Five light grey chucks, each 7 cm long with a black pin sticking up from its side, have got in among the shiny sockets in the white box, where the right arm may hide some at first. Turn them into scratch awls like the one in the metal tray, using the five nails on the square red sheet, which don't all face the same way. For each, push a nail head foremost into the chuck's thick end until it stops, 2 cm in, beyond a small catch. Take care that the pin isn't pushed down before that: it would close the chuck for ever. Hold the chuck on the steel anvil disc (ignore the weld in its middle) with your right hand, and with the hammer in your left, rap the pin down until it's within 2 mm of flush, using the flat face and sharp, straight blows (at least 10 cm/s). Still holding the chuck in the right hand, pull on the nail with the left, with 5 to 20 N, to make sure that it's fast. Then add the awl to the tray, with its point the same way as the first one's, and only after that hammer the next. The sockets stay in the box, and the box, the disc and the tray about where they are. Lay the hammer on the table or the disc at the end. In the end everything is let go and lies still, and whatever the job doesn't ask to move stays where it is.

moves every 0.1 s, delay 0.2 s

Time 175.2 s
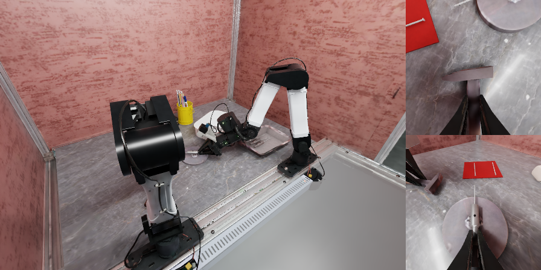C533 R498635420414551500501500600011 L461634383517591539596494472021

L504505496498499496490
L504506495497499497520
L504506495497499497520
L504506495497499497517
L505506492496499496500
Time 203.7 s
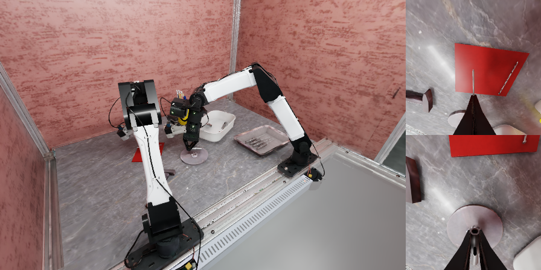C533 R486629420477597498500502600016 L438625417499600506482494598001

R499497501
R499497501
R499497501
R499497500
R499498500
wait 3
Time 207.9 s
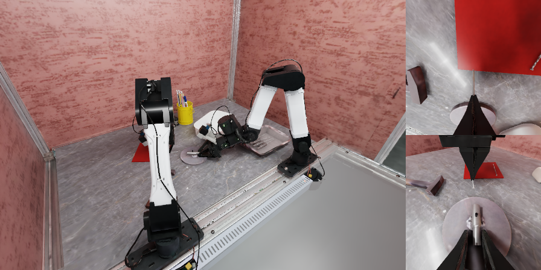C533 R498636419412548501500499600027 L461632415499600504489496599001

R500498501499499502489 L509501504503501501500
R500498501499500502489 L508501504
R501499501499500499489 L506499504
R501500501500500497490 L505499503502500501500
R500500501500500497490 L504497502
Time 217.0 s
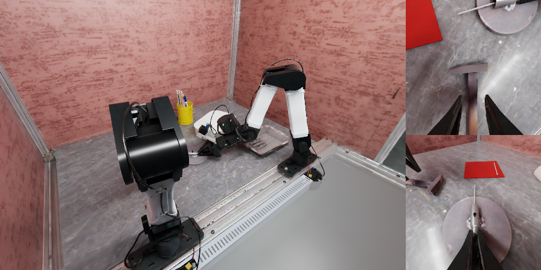C533 R498636419413550500500500600011 L461627382519591537596490475040

hold
hold
hold
hold
hold
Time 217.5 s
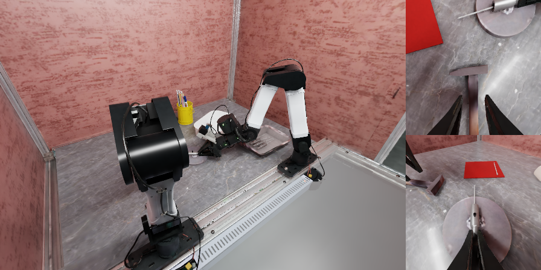C533 R498636419413550500500500600011 L461627382519590539596491474040

L499503504501499501500
L497506508502499501500
L497513508
L497520506
L500523500498499500500
L502521497497499499500
L501513499
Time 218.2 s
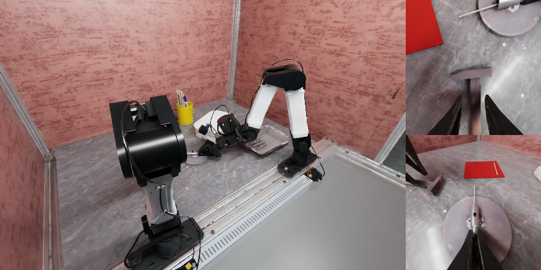C533 R498636419413550500500500600011 L461632383519590540596491474040

L499507501
L499504502
L499503501
L500504500499499500460
L500504499498499500460
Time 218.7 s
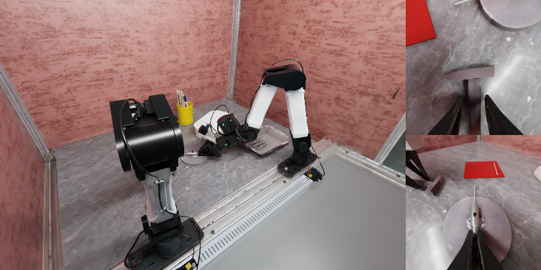C533 R498636419413550500500500600011 L461635383519590540596491474040

L500503499498499500480
L500503499498499500480
L500503499498499500480
L500503499
L500503499
L500503499
L500503499
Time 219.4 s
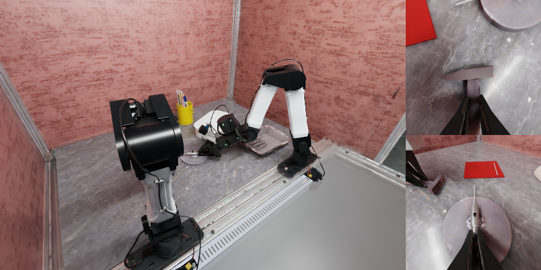C533 R498636419413550500500500600011 L461635383519590540596491475021

L502498493496499499490
L504494488493500498490
L503479489494500499490
L501463493496500500490
L497455508505506508490
L494451524514511515490
L496460532519521522490
L499467535522527527490
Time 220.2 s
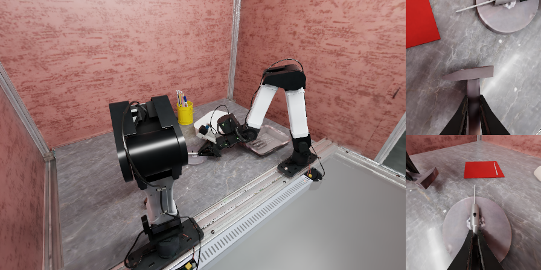C533 R498636419413550500500500600011 L461625383517590539596494472021

L500470539525532531490
L501471540527534533490
L503470540528535533490
L504467541530536533490
L507462544535538531490
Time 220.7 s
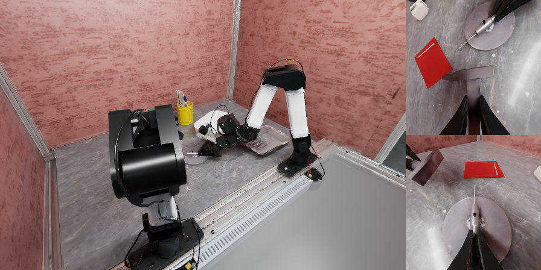C533 R498636419413550500500500600011 L466620392510585552576528441021

L512457545539540529490
L516453543544543524490
L518450541548545519490
L516454536548545516490
L517454532549545515490
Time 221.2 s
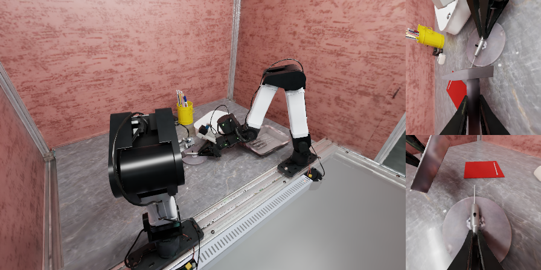C533 R498636419413550500500500600011 L472615400519567572534564431021

L518455528549545514490
L518456525550545514490
L516459524549543513490
L512458525549541514490
L510463528543532513490
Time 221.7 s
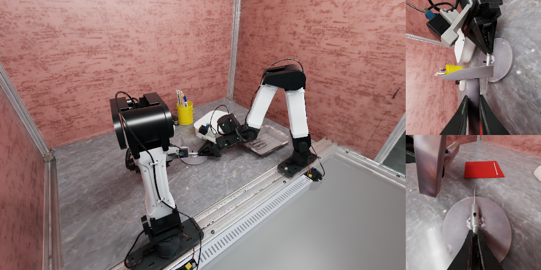C533 R498636419413550500500500600011 L475615406552538576504588453021

L510471528535524512490
L514483527524514509490
L517491528515508506490
L518494522509506504490
L513494518506504502490
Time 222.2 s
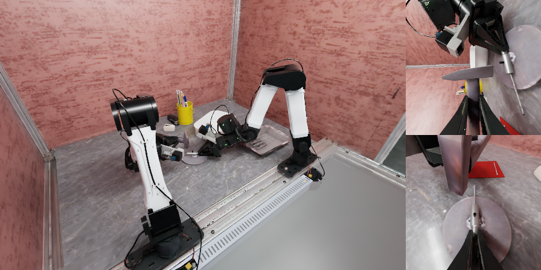C533 R498636419413550500500500600011 L478613416569520570489598483021

L505492512506501502490
L500491509506499502490
L499490507505499502490
L499489507505499502490
L499490506505500502490
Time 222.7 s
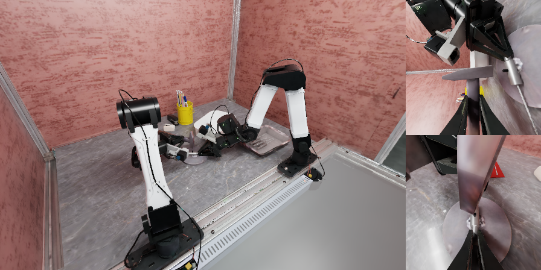C533 R498636419413550500500500600011 L481615419571520568488598484021

L499490506505500502490
L499490506505500502490
L499492505504500501490
L500495503
L500497501
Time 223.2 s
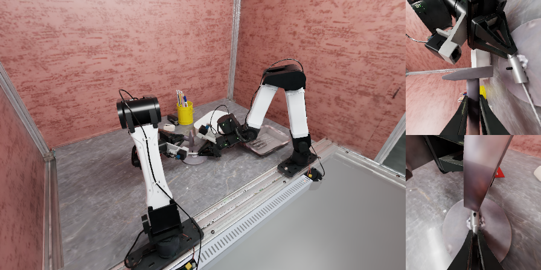C533 R498636419413550500500500600011 L481613420571518568487598487021

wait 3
L499501499
L499502497
L499502496
L499503495
L499503494
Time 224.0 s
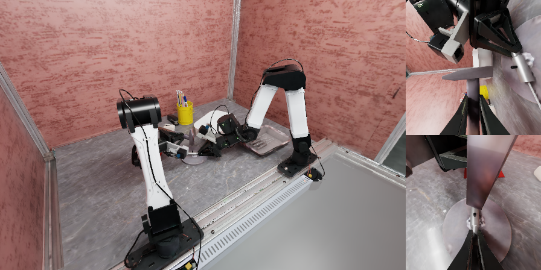C533 R498636419413550500500500600011 L481612420571517569487598489021

L500504494
L500531494
L501557495
L501554495
L500531495
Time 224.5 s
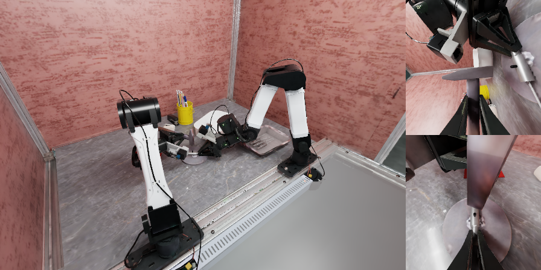C533 R498636419413550500500500600011 L481618420571517569486599489021

L499486495
L498461495497498500490
L499463496497498500490
L498471498
L499497497496499500490
